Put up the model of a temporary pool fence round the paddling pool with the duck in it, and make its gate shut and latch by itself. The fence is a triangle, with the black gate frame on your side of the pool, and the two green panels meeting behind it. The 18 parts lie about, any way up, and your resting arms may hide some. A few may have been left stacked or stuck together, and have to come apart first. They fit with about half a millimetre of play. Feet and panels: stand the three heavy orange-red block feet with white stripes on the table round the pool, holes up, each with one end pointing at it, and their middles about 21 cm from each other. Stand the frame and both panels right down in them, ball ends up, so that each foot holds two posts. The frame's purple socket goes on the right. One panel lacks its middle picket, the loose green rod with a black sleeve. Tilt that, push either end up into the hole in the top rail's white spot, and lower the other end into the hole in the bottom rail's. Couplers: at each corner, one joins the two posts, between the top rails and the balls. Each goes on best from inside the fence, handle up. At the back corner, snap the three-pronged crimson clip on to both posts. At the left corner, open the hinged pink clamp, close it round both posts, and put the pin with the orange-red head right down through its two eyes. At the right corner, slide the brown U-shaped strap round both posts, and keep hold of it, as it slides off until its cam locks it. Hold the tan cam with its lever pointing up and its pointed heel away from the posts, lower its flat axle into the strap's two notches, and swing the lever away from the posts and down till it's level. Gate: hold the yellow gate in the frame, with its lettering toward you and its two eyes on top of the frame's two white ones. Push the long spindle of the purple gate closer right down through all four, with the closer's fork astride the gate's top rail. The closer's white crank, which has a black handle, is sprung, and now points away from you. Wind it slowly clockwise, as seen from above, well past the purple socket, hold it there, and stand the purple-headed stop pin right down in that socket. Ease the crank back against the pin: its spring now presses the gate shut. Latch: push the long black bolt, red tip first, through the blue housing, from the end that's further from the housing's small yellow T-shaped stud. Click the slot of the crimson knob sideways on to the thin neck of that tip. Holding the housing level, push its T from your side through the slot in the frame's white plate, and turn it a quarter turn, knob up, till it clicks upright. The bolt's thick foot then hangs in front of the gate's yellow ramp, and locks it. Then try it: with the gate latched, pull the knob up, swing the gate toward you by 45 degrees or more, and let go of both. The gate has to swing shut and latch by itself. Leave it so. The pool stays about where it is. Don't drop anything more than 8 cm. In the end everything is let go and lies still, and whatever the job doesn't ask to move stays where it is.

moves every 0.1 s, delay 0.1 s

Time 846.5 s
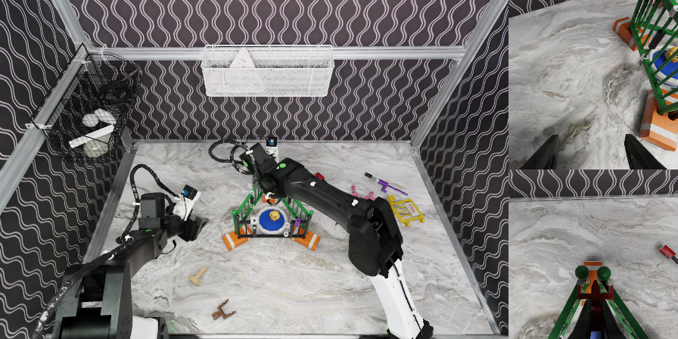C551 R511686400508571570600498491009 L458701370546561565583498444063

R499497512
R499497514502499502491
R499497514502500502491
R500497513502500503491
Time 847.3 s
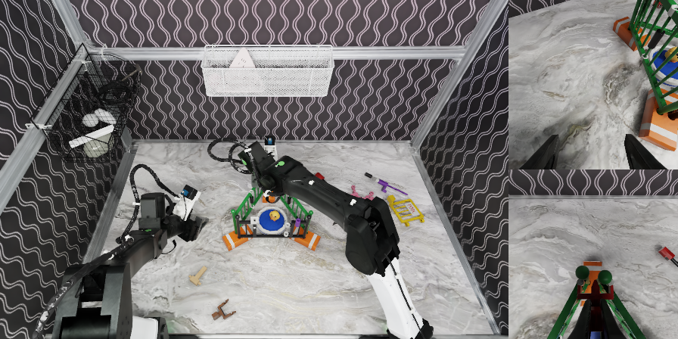C551 R511686400508572569600496492009 L458701370546561565583498444063

R500497513503500503491
R500497512503501503491
R500497512503501503491
R500497512503501503491
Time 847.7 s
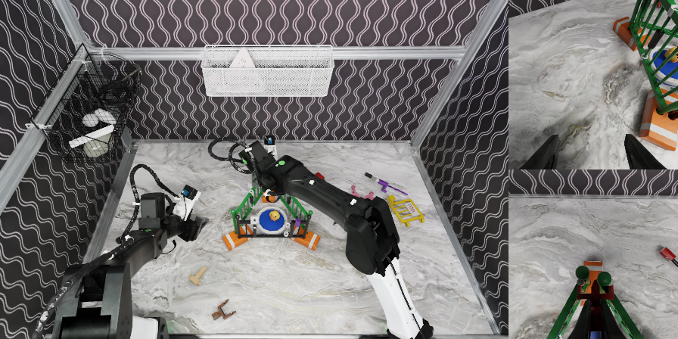C551 R510686400507572568600496493009 L458701370546561565583498444063

R500497512503501503491
R500497511504502503491
R500497511504502503491
R500497511504502503491
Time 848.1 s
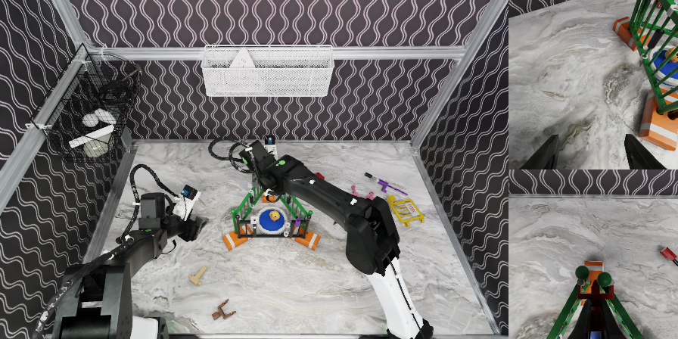C551 R510686400507573568600496494009 L458701370546561565583498444063

R500497511504502503491
R500497511504502503491
R500497511504502502491
R500498507502501502491
R499499503501500501491
R498500501
R498500499
R497500496500500500491
R496500493
R496500491
R496500491
R496500491
R497500492
R497500492
R497500492
R497500492
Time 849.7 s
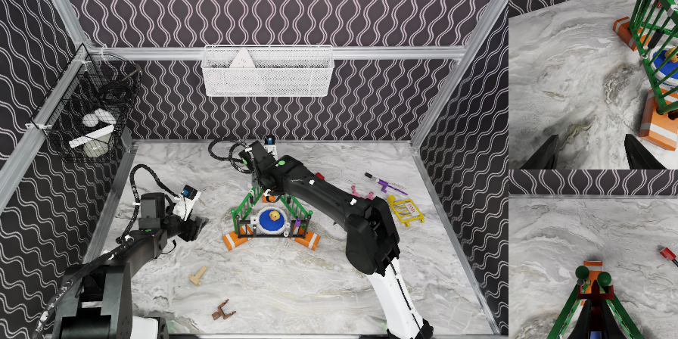C551 R510686400507572569600496493009 L458701370546561565583498444063

R498500493
R498500493
R498500494
R498500494
